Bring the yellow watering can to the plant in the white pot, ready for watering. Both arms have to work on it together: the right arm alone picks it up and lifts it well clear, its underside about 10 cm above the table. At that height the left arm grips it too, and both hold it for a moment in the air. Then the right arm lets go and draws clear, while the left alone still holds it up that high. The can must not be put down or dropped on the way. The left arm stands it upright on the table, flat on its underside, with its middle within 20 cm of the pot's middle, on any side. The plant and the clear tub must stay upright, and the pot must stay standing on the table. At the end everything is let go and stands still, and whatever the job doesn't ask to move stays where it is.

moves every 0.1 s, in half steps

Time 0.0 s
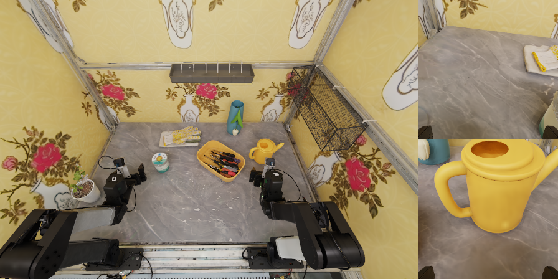C550 R568680357514541590599499485089 L408670357485531594599496517088

R497486508496510500500
R492474515490520501500
R485446532485540506493
R486426542481558508493
R494438537473574511491
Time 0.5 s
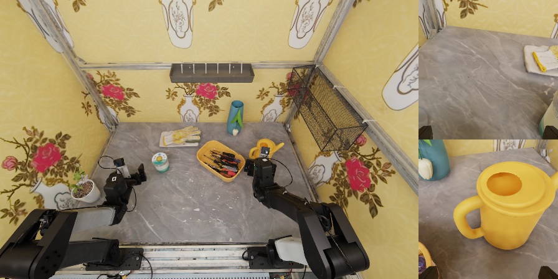C550 R561669366524545586596502472081 L408670357485531594599496517088

R504462522465584510494
R513498507457588511492
R514512496455588513495
R511514493459588515492
R507512491463586514494
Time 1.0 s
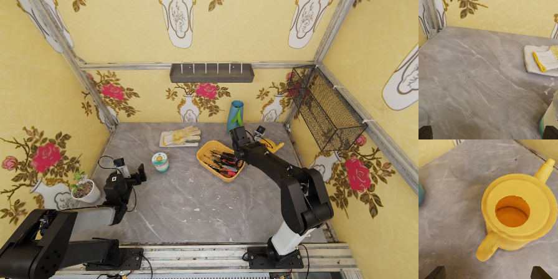C550 R557663377548563561576505435070 L408670357485531594599496517088

R503520488466584516492
R500526484468582518495
R502532478471576515493
R501536474473570515500
R504532465475556511500
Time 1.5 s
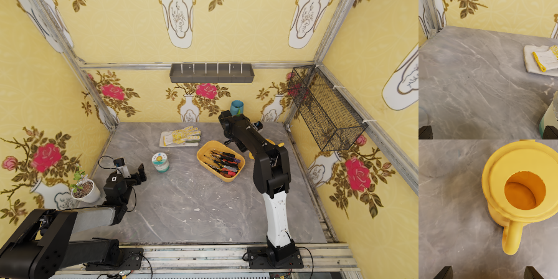C550 R551667385557578527536507407058 L408670357485531594599496517088

R506526465477544509500
R514516460480528502500
R516506464484518498500
R516504466485510496500
R513502474487506495500
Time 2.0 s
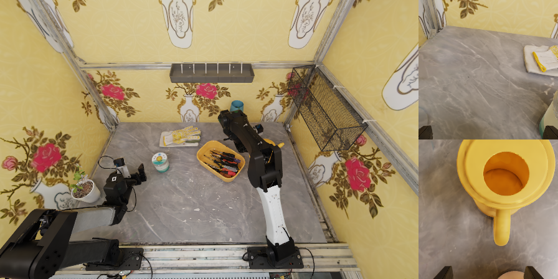C550 R550669383556582515522503403058 L408670357485531594599496517088

R514502480489504495500
R514502482489504495500
R513502487491504495500
R509504491493502495500
R505504493
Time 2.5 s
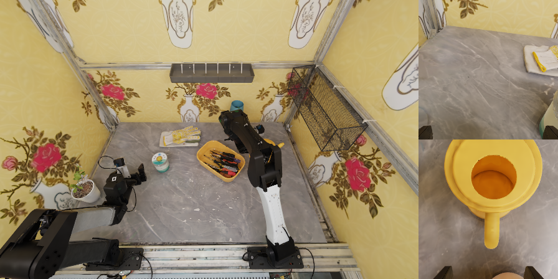C550 R552669381557581511520499402058 L408670357485531594599496517088

R502502498
hold
hold
hold
R500496502
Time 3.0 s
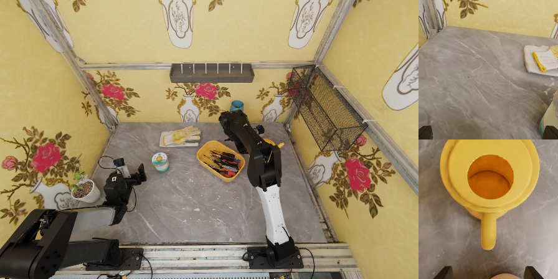C550 R552669380558581510520498402058 L408670357485531594599496517088

hold
hold
hold
hold
R513518505502502502500
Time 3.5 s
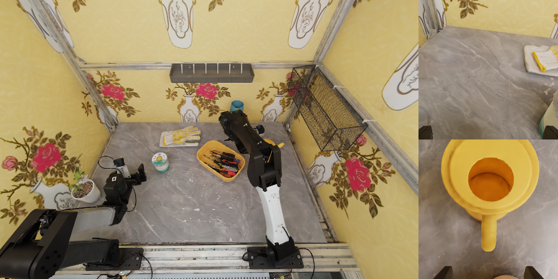C550 R552669381558581510520498402058 L408670357485531594599496517088

R527536507
R533548506
R535540510504502502500
R526520517508500503500
R516508518510498503500
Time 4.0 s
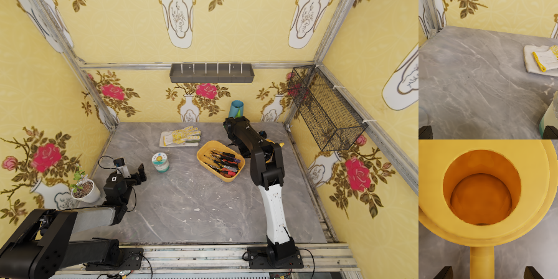C550 R558679380559580506517495402058 L408670357485531594599496517088

R507498513508496503478
R505492508506496503478
R503484506506496503489
R502482504506498501500
R502480502
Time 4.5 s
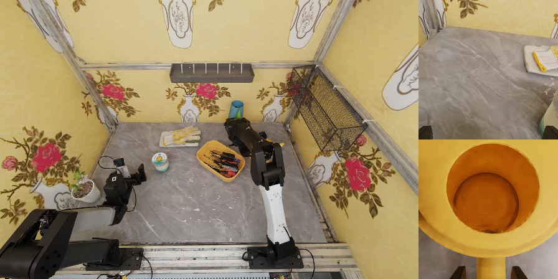C550 R559682382559580508517497402037 L408670357485531594599496517088

R502480502
R502480502504498502490
R502482502504498502490
R502490502502498502495
hold
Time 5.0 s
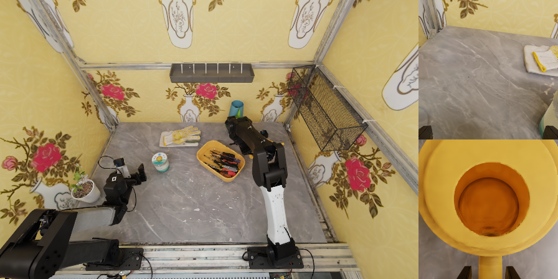C550 R559678382558581510518499402027 L408670357485531594599496517088

R500504500
R498506498
R498506498498500500473
R498506498498500500473
R498504498498500500487
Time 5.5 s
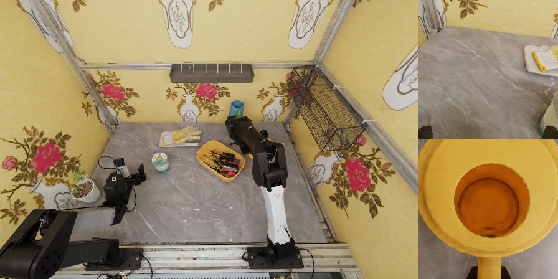C550 R559678382558581511519499402015 L408670357485531594599496517088

R498504498498500500486
R498504498498500500486
R498504498
R498504498
R498504498
R500504498
R500504498
R500504498
R500504498
R500504498
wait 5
R503476494 L504496498498504500500
R509450489 L507492493498508500500
R512400479500494500490 L515482488496516500494
R515354472504488500490 L520474484494524501494
R506336461506472501490 L526474477488530501492
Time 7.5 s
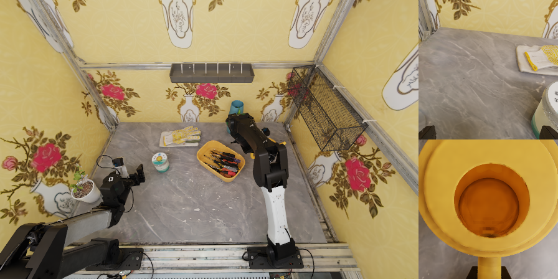C550 R560673379558581507520494402015 L410667356490531595599495512083

R493328454510456501490 L533478472484536502495
R472360449510436501490 L541482469480542504493
R456404447506422499490 L544486465478546504495
R435446461506412499490 L548490459476548505494
R425462478508410501490 L549490454476550505500
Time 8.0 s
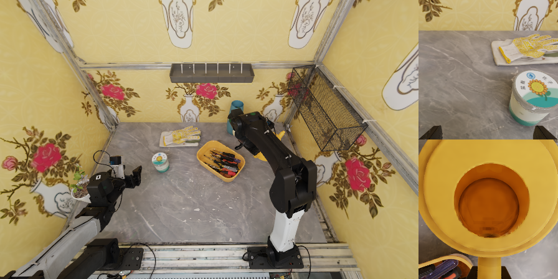C550 R555651364549583527558492419015 L414659350512537592599497489072

R424462488513410505490 L551488450476550505495
R422456490517408506490 L551488448479552506500
R420454489519408508490 L550486446479552506500
R418452487519408508490 L550486442481552506500
R414456485519406510490 L552482440483552506495
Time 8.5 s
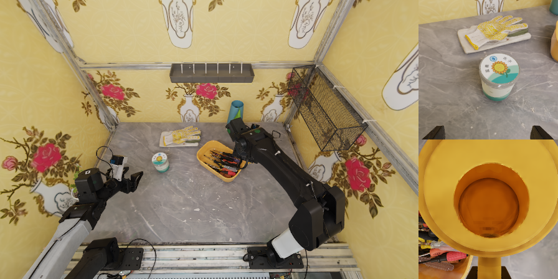C550 R543649356526585545592493461015 L421655342533548581593498463067

R414458483519406510490 L551480436485552506495
R411462480519406510490 L549478436487552507500
R409460480519406512490 L549478434487550507500
R405462476520404514490 L549478432487550507500
R407464474520404514490 L547478430487550507500
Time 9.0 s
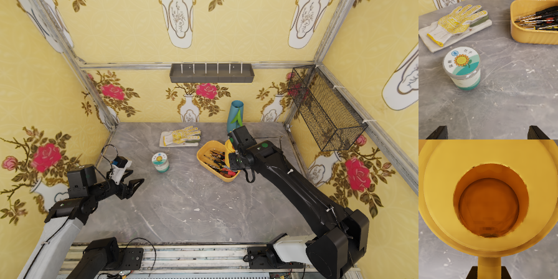C550 R531649347496587549599496515015 L428649333550556566580500440064

R404468470520404514490 L546480428487550507500
R402468467520404516490 L546480426489550507500
R402470465520402518490 L546482426487550507500
R403470460518402518490 L548480426489552507500
R403472458518402520490 L548476426489552505500
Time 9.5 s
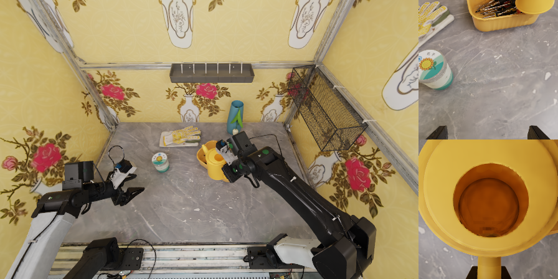C550 R520650339471588538580500560015 L433645324560563550563502422064

R402474454518402520490 L546476426489550505500
R404480448516402520490 L542476427490548505500
R407488444512402519490 L540474429490546505500
R407492442510402517490 L537476436492542505500
R409490442510402517490 L534476442492538505500
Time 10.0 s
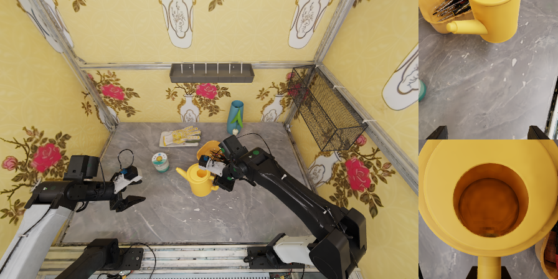C550 R505654327452587511530504595015 L441640314566569528537502407064

R412478447510406521490 L527482449492530505500
R416470451511412525490 L519484456492526505500
R431468461511430525490 L512490464494520503500
R444470468509444523490 L509492471494516503500
R459468478506464521490 L506494477494510503500
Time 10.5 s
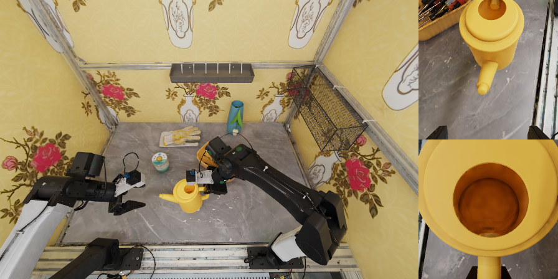C550 R495655320450586490489505599015 L443637309568571518525501403064

R467468490506478521490 L506494481496506500500
R471468495506486519490 L502494486
R472468497506490519490 L503496488
R472468497504490520490 L503498488
R472468499504492520490 L503498488
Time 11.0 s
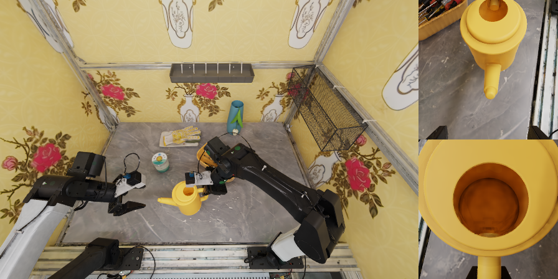C550 R494654318449585487482504598015 L444637308567572516523500403063

R474470501504494518490 L503496490
R480478502504496514490 L503496494
R486484502505498510490 L502496498
R494490501503498506490
R498492500
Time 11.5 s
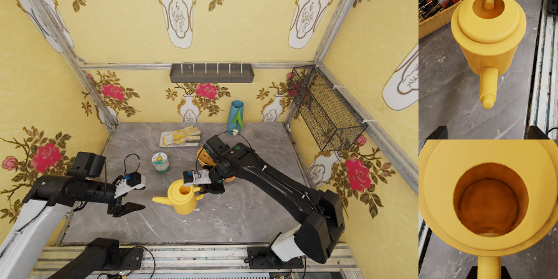C550 R491652318444582486479502598015 L444637307567572515523499403063

R502494500
R502496502
R502496502
R502496502
hold
hold
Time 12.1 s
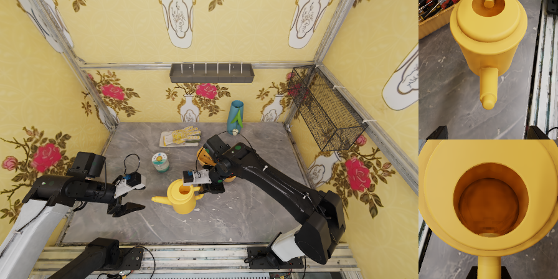C550 R491651318443581487479501598015 L444637307567572515522500403063

hold
hold
hold
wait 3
L515514504
L529530507
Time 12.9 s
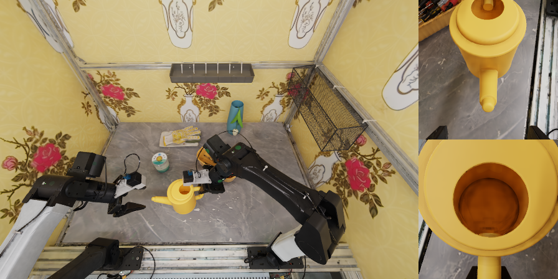C550 R491651318443581487479501598015 L445637307568571514521500402063

L544552513
L549568521498492502500
L537558528500488504500
L528544535504486504500
L518530536506484503500
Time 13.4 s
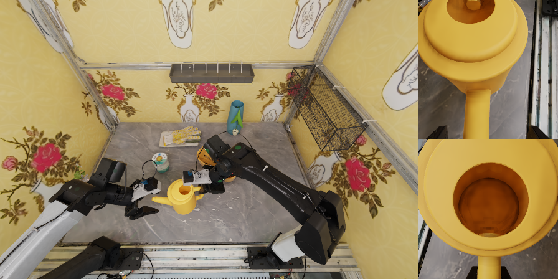C550 R491651318443581486479501598015 L454646307570571510517497402063

L515532529504486504500
L509528523503488506480
L502522518503490506480
L496516517503490506490
L495518513501492506500
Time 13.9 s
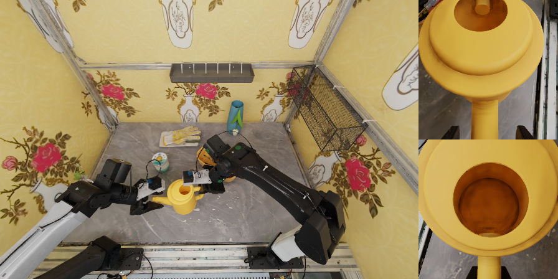C550 R491651318443581486479501598015 L457648309570571513520498402044

L493518511501492506500
L493518509501494506500
L495516507500494504489
L496510504500496504489
L498504504500498502495
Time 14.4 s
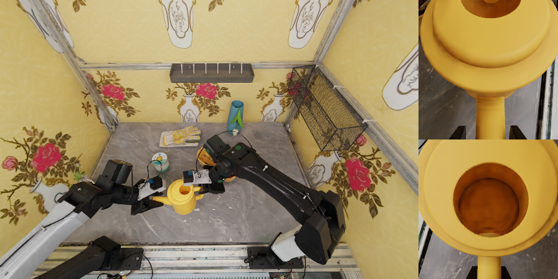C550 R491651318443581486479501598015 L456650310567572515522499403034

hold
hold
hold
L500498500500500500466
L500498500500500500466
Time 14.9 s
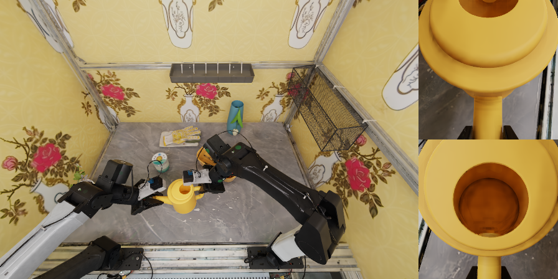C550 R491651319444582487479501598015 L456650310567573515523499403023

L500498500500500500477
L500498500500500500477
L500498500500500500477
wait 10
R500502498500500500520
R500502498500500500520
R500502500500500500517
L502496500
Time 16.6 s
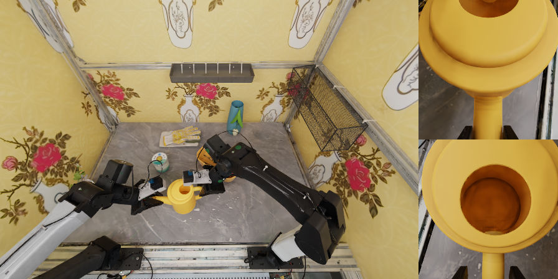C550 R491651318444581486478501598034 L456651310566573515523499403023

L502494500
L502494500
R515482504500502500522 L502494500
R527462507500502500522 L502496500
R558432512502508500512 L502496500
R583408519502516502500 L502496500
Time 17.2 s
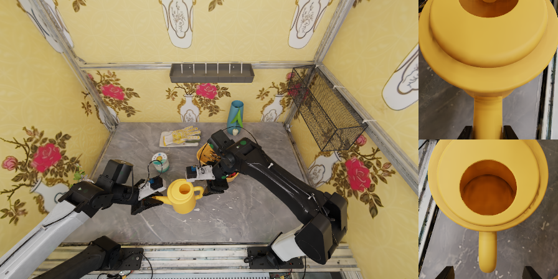C550 R495645321443581489482500598056 L456651310566573515523499403023

R600422515500528500500 L502496500
R604444509498536498500 L502496500
R582478497494532497500 L502496500
R560496497492526497500 L504498500
R532510496489516495500
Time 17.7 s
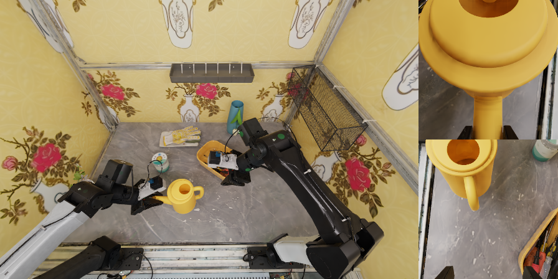C550 R512633324440580504501496600056 L456650310566573515523499403023

R516518496489510495500
R508518497489506495500
R506516497491506495500
R506516497492506497500
R504516500494504497500
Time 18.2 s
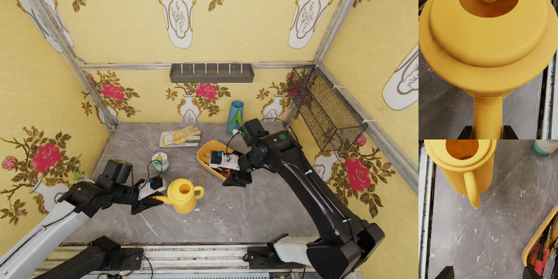C550 R513634324441581503503499600056 L456650310567573515523499403023

R504514500494504497500
R502506502
R502506504
R502506502
R502506504
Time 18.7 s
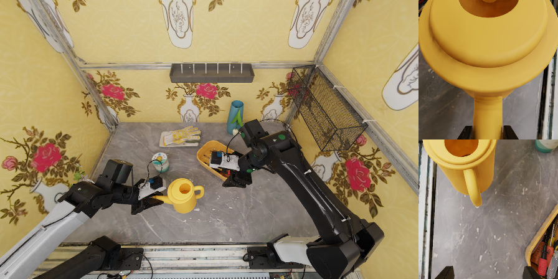C550 R513635323441581502505501600056 L456650310567573515523499403023

R502504502
R502504502
hold
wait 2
L482502504500488500490
L467502510500476500490
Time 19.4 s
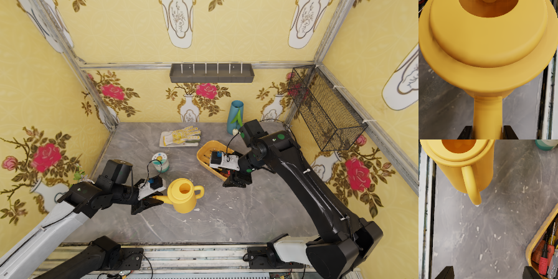C550 R513635324442581502505501600056 L456649310567572517524500403023

L438504519500454500490
L414512526496434502490
L399518531492422505490
L393520534490416505490
L391526534489414505490
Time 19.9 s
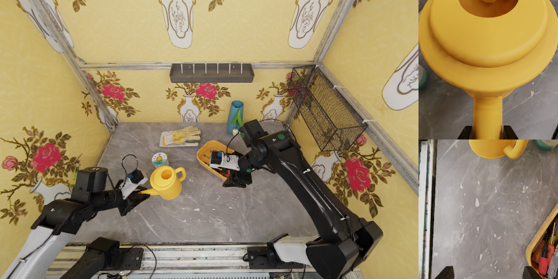C550 R513635324442581502505501600056 L441646315558568546561502421023

L389528534487412506490
L389528534487412506490
L385526535489410505490
L383524535490410505490
L381522537493408507490
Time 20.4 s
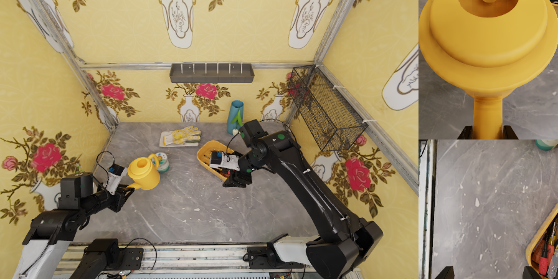C550 R513635324442581502505501600056 L423648321529571564592498461023

L382532539497410506490
L382546539499412506490
L389582532499420506490
L398604525501430508490
L422610519503450508490
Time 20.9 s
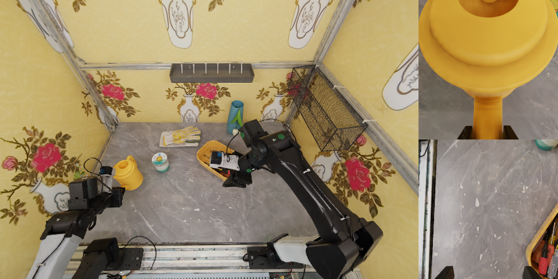C550 R513635324442581502505501600056 L408664325500575566600496504023

L437596515507466509490
L454560517513478511490
L464534520515486510490
L468518518513488511490
L469518513509490511490
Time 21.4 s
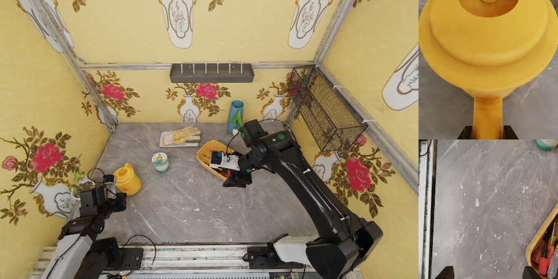C550 R513635324442581502505501600056 L404677326495574567599496512023

L473516507505490510490
L476512503503492510490
L480510500499492508490
L480510498499492508490
L480510498499492508490
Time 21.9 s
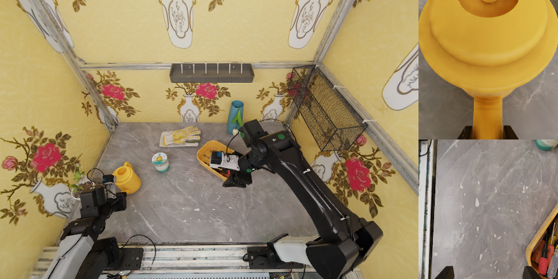C550 R513635324442581502505501600056 L403678327494572569599496513023

L480510498499492508490
L481510496497492508490
L485508496497494506490
L489508495496496504490
L493508495
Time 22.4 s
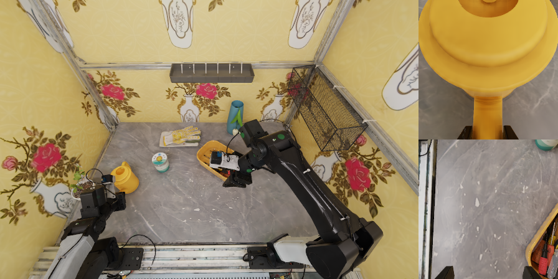C550 R513635324442581502505501600056 L401678327490571570599499516023

L497508494
L499508494
L501508494
L501506494
L501506494
L502506496
L502506496
L502506496
L502506496
L502506496
L502506496496500498519
L502506496496500498519
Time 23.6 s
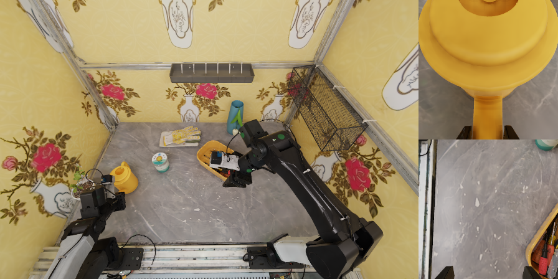C550 R513635324442581502505501600056 L400679327489572569599500516032

L502506496496500500516
L500494502
L501486508508502501500
L501486510508502501500
L505466489506502499521
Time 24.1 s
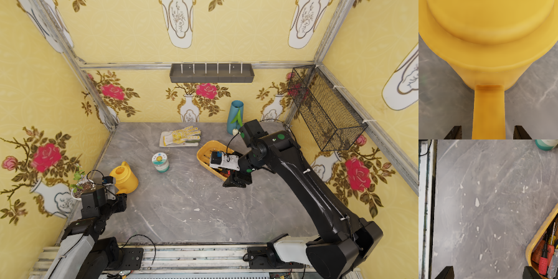C550 R513635324442581502505501600056 L400680325489574567599500516045

L507450469506500499521
L512424440504500500510
L516402422
L516422422
L514458426486500498500
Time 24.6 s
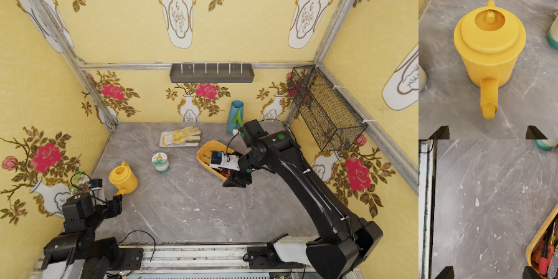C550 R513635324442581502505501600056 L402663316488567573599501516061

L510496447481500496500
L506504465488500497500
L504498483494500497500
L503490492
L504484498
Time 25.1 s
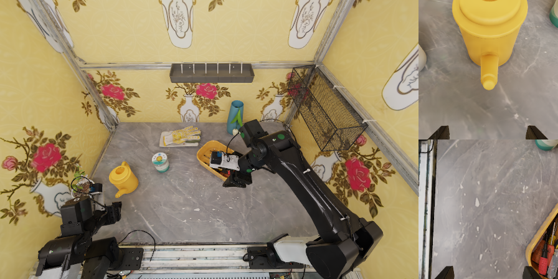C550 R513635324442581502505501600056 L403665311489573567599501516061

L502482500
L500484502
L500490502
L502496502
L504498502
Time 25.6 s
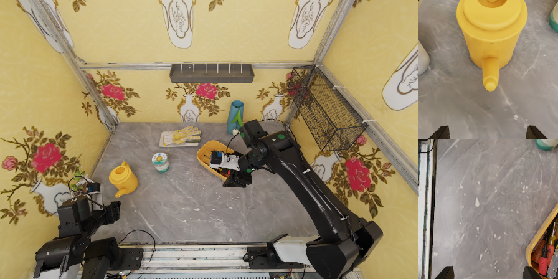C550 R513635324442581502505501600056 L403663311488572568599500517061

L504498502
hold
hold
hold
hold
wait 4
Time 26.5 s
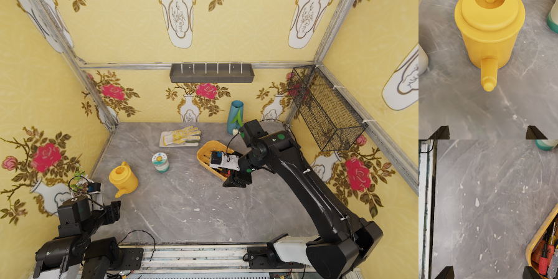C550 R513635324442581502505501600056 L403663311489572568599500516061

hold
hold
hold
hold
hold
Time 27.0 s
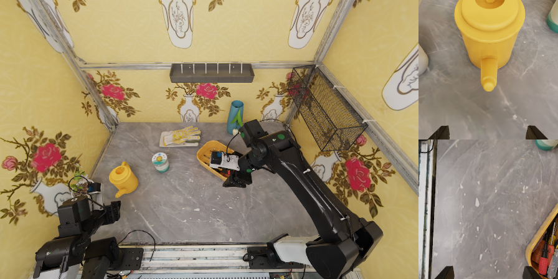C550 R513635324442581502505501600056 L403663311489572568599500516061

done
